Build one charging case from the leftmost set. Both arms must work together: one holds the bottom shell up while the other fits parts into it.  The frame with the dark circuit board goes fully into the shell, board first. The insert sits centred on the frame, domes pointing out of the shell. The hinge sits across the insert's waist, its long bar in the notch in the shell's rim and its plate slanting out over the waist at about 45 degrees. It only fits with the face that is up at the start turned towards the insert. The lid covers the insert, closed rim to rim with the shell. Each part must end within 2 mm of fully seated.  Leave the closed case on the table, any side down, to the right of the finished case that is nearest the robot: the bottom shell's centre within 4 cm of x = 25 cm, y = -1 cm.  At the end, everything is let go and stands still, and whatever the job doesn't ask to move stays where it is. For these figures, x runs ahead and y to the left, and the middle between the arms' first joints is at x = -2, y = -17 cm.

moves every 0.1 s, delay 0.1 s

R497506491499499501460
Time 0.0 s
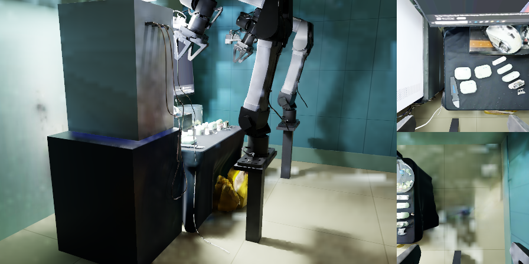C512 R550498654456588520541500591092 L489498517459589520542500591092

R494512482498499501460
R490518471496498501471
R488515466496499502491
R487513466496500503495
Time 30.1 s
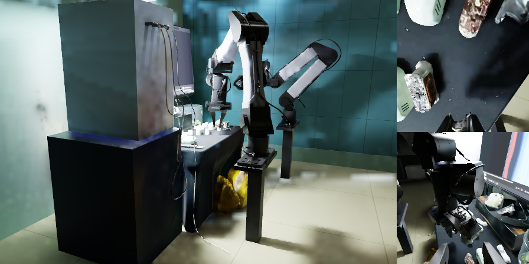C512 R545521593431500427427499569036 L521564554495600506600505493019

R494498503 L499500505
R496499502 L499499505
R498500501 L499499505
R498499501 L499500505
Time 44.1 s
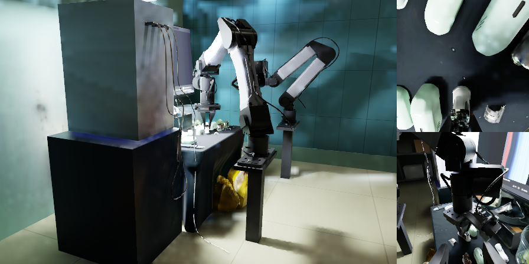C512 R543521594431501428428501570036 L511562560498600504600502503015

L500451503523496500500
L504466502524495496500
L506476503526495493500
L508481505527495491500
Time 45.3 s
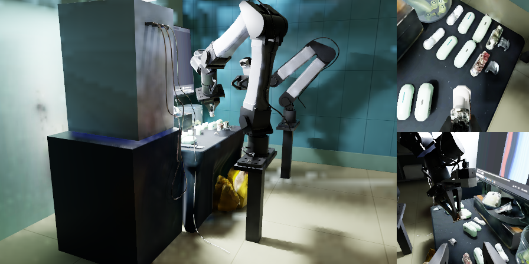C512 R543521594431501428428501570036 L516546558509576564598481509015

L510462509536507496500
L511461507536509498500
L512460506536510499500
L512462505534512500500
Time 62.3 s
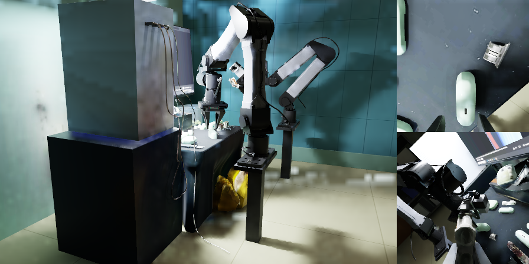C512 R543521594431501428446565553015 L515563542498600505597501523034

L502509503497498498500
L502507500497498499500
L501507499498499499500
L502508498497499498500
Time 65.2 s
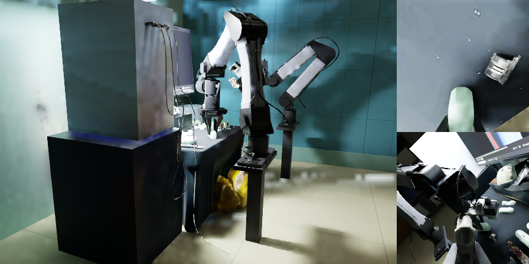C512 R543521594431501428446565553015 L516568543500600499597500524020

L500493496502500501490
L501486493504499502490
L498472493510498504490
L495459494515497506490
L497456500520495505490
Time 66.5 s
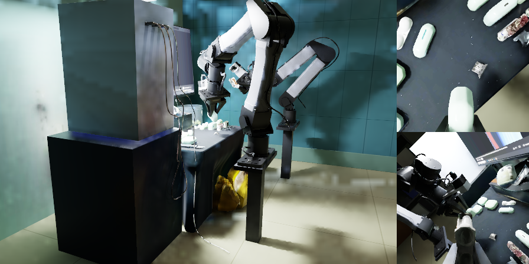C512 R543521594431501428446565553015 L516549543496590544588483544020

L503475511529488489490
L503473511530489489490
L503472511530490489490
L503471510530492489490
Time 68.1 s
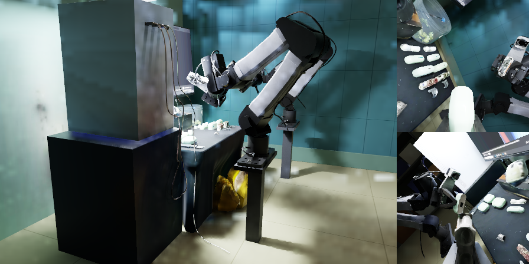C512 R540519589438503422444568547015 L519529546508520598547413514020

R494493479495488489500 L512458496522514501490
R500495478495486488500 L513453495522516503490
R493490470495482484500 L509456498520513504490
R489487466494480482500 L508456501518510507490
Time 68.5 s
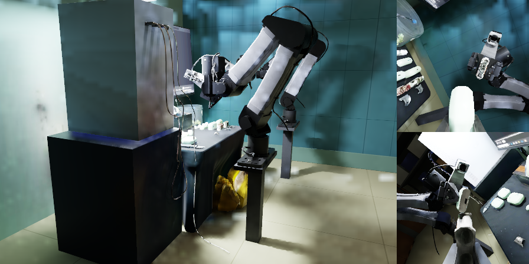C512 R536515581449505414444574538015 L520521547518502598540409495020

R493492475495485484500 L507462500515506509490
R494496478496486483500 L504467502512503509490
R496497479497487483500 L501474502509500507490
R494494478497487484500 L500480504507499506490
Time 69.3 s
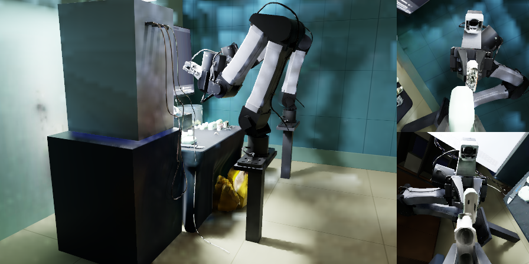C512 R527509567469510405455586524015 L520513550524492597541410483020

R492504497500502494500 L498493501502498502490
R493504496500502495500 L498493501502498502490
R494503495500501496500 L499493500503498502490
R494502493500500496500 L499493500503498502490
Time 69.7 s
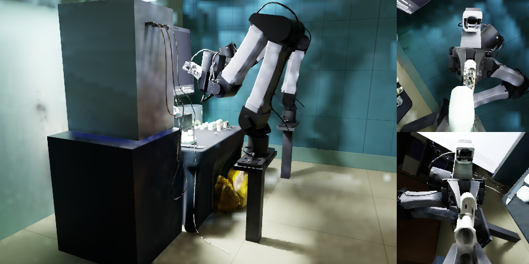C512 R525509566468511406457587525015 L520513550523492597540410483020

R495502494500500497500 L499493500503499503490
R495503494 L499493500503499503490
R497504497 L500492500503499503490
R497502498 L500491499503499504490
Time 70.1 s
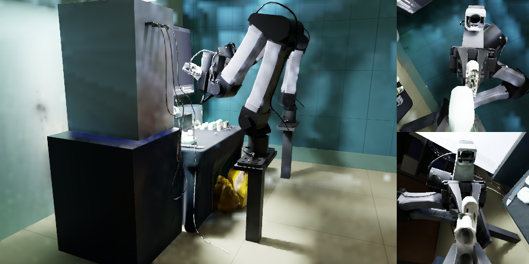C512 R524509564468512406457587525015 L519513550523493597539409484020

R498501500 L500490499504499504490
L500490499504499504490
L500490499504499504490
L500490499504499504490
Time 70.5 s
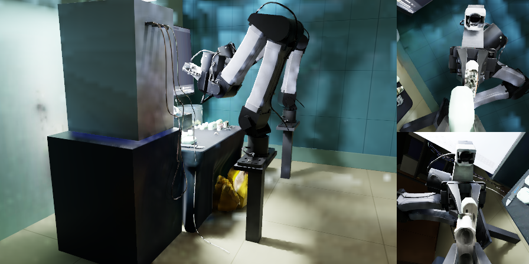C512 R523509564468512406457587526015 L519513550523492597539409484020

L500490499504499504490
L500491499503499504490
L500491499503499504490
L500491499503499504490
L500492499503499504490
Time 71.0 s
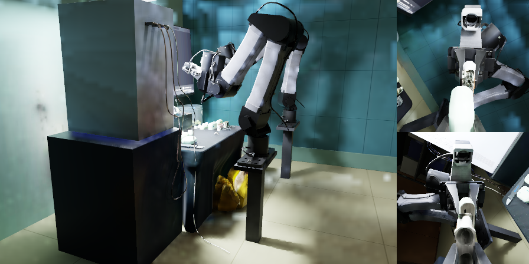C512 R523510564468512406459588525015 L519513550523492597539410483020

L500492499503499503490
L500492499503499503490
L500492499503499504490
L500492499503499504490
L500492499503499503490
L500492499503499503490
L500492499503499504490
R499505498501500499500 L496495498502498502490
R498509497500499497500 L493498497501497501490
R498510497500499497500 L491499496500497500490
R500507496 L496499498
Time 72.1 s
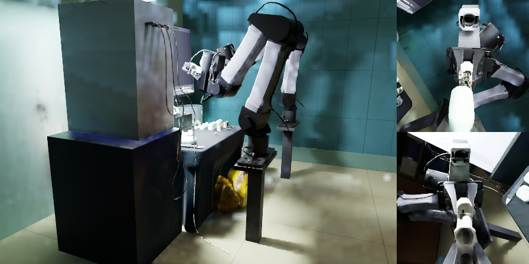C512 R522512564469513406462589525015 L519513550523492597539409484020

R502502495 L500498499501500501490
R504500494500498500500 L504498500501501501490
R503500495 L504498500
R503500495 L505497500501501501490
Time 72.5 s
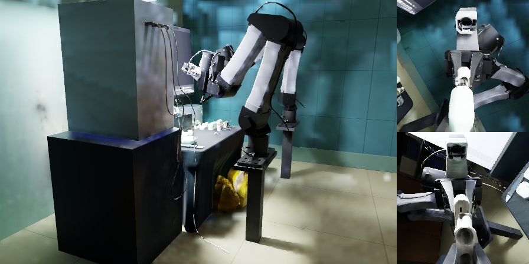C512 R523512562470514406462589525015 L519513550522492597539409484020

R504500493500498501500 L507497501501502501490
R503501494 L505497500
R502501497 L503497500
L502497499
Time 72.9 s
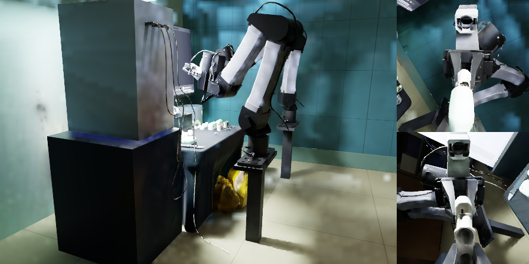C512 R524513561472514405462589524015 L520513551524492597538409483020

L502497499
L502497499
L502497499
L502497499
L502497499
L501497499
L501498499
L501498499
L501497499
L501497499
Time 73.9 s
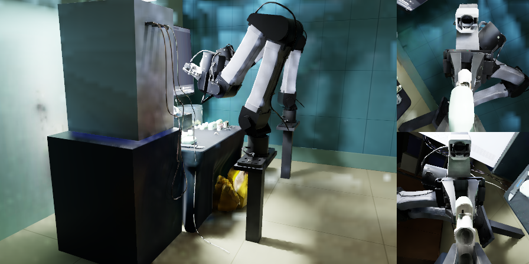C512 R524512561472513405461589524015 L520513551524492597538409483020

L501498499
R501502500 L501498499
R501502500 L501497499
R501503498 L501499499
R500504496500499499500 L502500500500501500490
R502505493500498498500 L505500501500502500490
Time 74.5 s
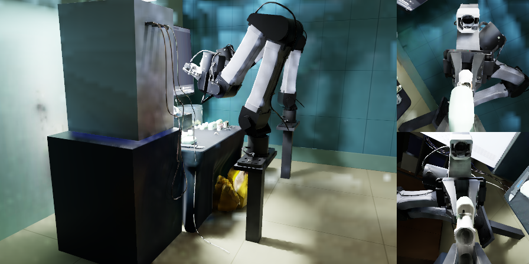C512 R524512560472513405460589524015 L520513551524492597538409483020

R503504492500497498500 L508500502500503500490
R504502492 L509500502500503500490
R505501493500498499500 L508500502500503500490
R505501493500498499500 L508499502500503500490
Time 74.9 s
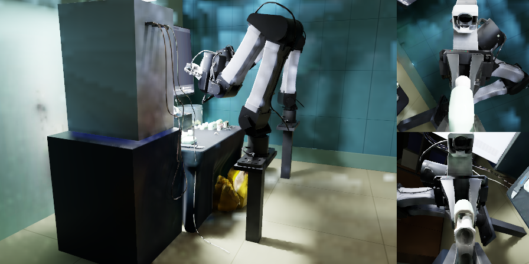C512 R525513557476513404460589522015 L523514552527493596537409482020

R505502493500498499500 L508499502500503500490
R504502493500498499500 L508499501500503500490
R503502495 L505499501
R502501498 L503500500
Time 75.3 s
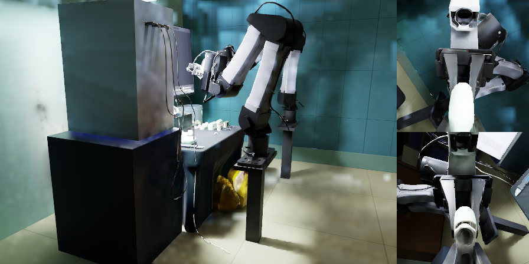C512 R526513555478513403460589522015 L525514552530493595537409481020

L502500500
hold
L502500500
hold
L502500500
L502500500
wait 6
R500500499500500500514
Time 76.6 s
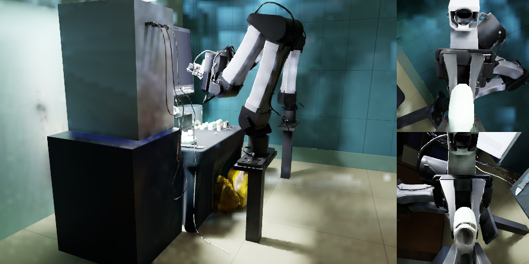C512 R527514555478513403460589522015 L525514552530493595536409482020

R500500500500500500511 L500500499
R499501500500500500506
R499502500 L501498499
R495502505501503499500 L496498498501498501490
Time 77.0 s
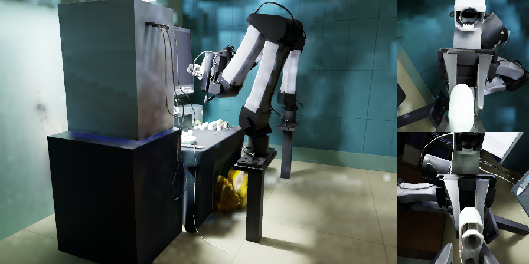C512 R527513555478513403460589521026 L525514552530493595536408483020

R492502509501504499500 L491498497501497501490
R490502512501505499500 L489498496501496501490
R490502512501505499500 L489498495501496501490
R489502513501505499500 L488497495501495501490
R488502516501506499500 L486497495501495501490
R488502516501506499500 L486498495501495501490
R489502514501505499500 L488498495501496501490
R491502511501505499500 L490498496501496501490
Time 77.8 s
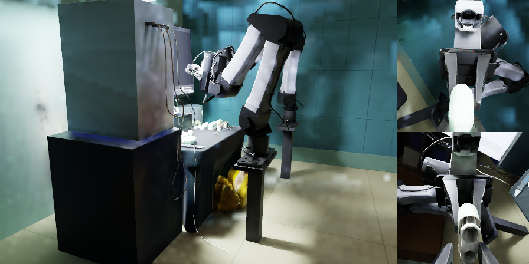C512 R526513557477513404460589522026 L523514552528493596536408483020

R494502508501503499500 L493498497501497501490
R495502505 L496498498501498501490
R496502504 L497498498
R496502504 L496498498
R495502506 L495498497
R496502506 L495498497
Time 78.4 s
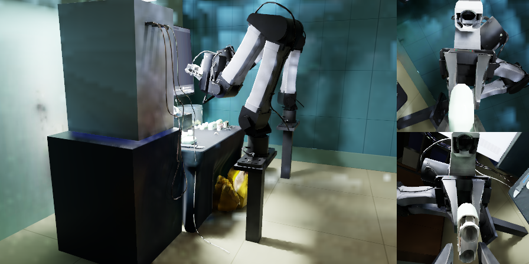C512 R525513557476513404460589522026 L523514552528493596536408483020

R496502505 L495498497
R496502506 L495498497
R496501506 L495498498
R496501505 L496499498
R496501505 L496500499
R496501505 L496500499
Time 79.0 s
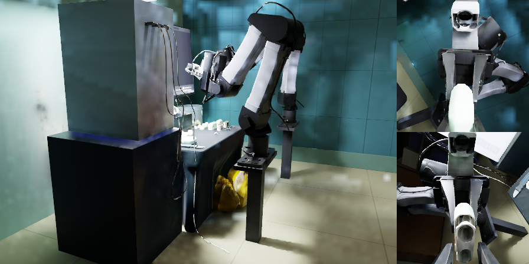C512 R525513557475513404460589522026 L523514552528493596536408483020

R496501505 L496500499
R496501505 L496500499
R496501505 L496500499
R497501504 L496500499
R498501503 L496500499
R499501503 L496500499
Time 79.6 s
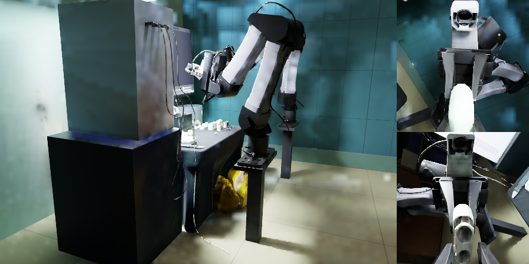C512 R525514557475513404461589523026 L523514552528493596536408483020

R499501503 L497500499
R499501503
R499501503
R499501503
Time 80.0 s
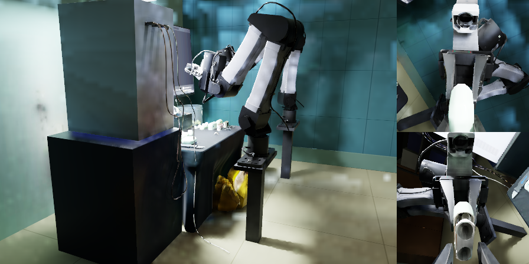C512 R525514557475513404461589523026 L522514551527493596537408483020

R499500503
R499500502
hold
hold
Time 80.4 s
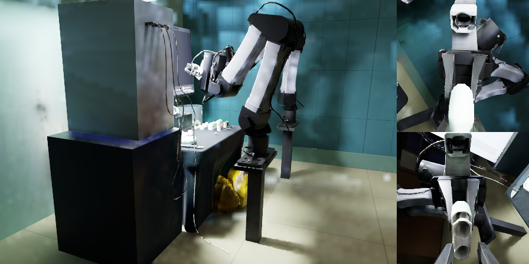C512 R525514558474514404462589523026 L522514551527493596537408483020

hold
R499498500500500501495
R498497500500500501495 L499501499
R499497499500500501492 L500501500
R499497498500499501492 L501501500
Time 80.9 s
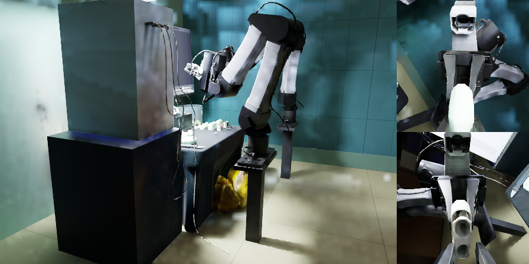C512 R525514558474514404462589523019 L522513551526493596537409483020

R501497496500499501492 L505501501500502500490
R503497493500498501493 L507501502499503500490
R504497492500497501494 L508501502499503500490
R505497491500497501495 L510501503499504500490
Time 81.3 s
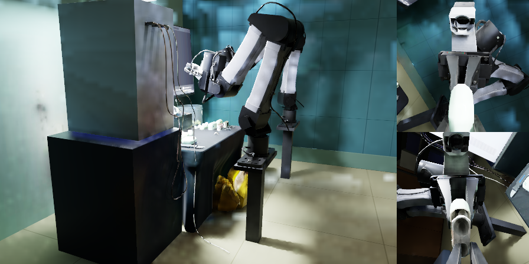C512 R525514558474514404462590524007 L522513551526492596537409483020

R507498489500496501495 L511503504499505499490
R507497488500496501500 L512504504499505499490
R506497490500496501500 L510504504499504499490
R504497492500497501500 L508504503499504499490
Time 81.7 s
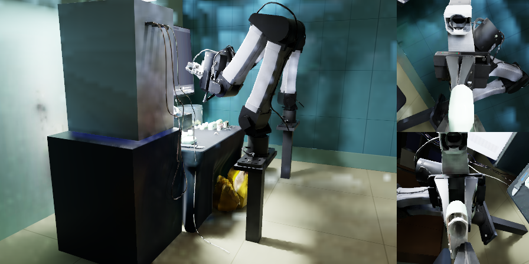C512 R526515556476515404462590523000 L523513552528492596537409482020

R504497493499497502500 L507504503499503499490
R504497493499497502500 L506504502499503499490
R504496493499497502500 L506504502499503499490
R504496493499497502500 L506504502498503499490
R504496493499497502500 L506504503498503499490
R503497493499497502500 L506504503498503498490
R504496493499497502500 L506504502498503499490
R503496494499498502500 L506504502498503499490
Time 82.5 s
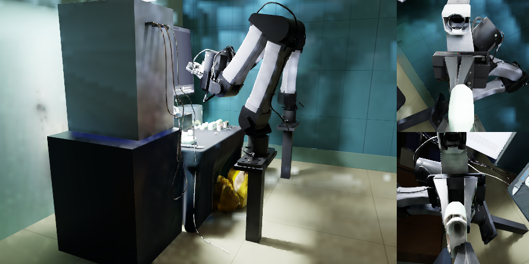C512 R526515556476515404463590523000 L524513552528492596537409482020

R502496495 L506504503498503499490
R502497496 L506504503498503498490
R501497496 L506504502498503499490
R501496496 L506504502498503499490
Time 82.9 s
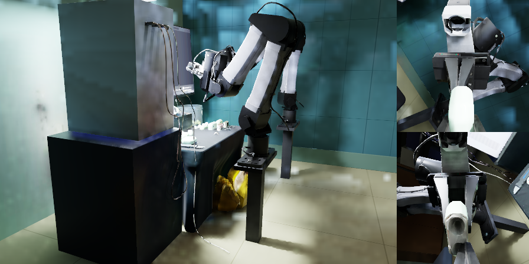C512 R526515555477515404463590523000 L524513552528492596537409482020

R501496496 L506504502498503499490
R501496496 L506504503498503499490
R501497496 L506504502498503499490
R501496496 L505504502499502499490
R501496496 L504504502
R501497496 L504504502
R501497496 L504504502
R501497496 L504504502
R501497496500498503500 L504504502
R501497496 L504504502
R501497496 L504504502
R501497496 L504503501
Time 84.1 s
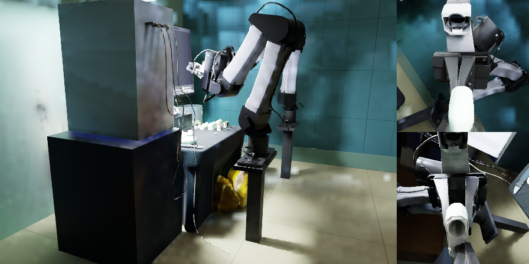C512 R526515555477515404463590523000 L524513552528492596537409481020

R501497496 L503503501498502499490
R501497496 L503503501498502499490
R511496503499496502540 L503503501498502499490
R521495510498493501540 L503503501498502498490
R521494521498498502540 L503504501498502498490
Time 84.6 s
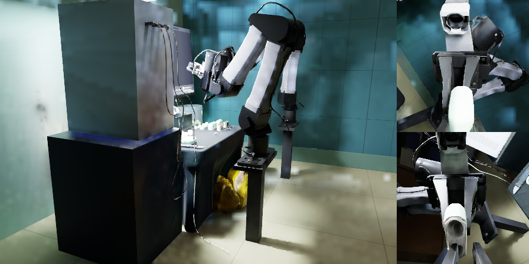C512 R527515556478515404464590522038 L525513552529492595537409481020

R519492530499504503533 L500504501
R507497534502512504524 L497503495500498503490
R498504529505516503508 L497501489503496507490
R486519516510517502500 L496497485506495514490
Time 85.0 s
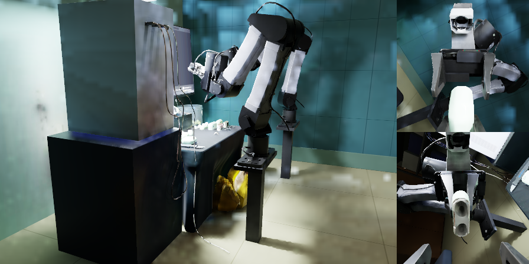C512 R530514563471513405462589524071 L526514552530492595537409481020

R477531507514519500500 L496490484509495520490
R480527504512514500500 L495486487509496518490
R477527502514514501500 L499488486508497520490
R472527504516516502500 L501490484508498522490
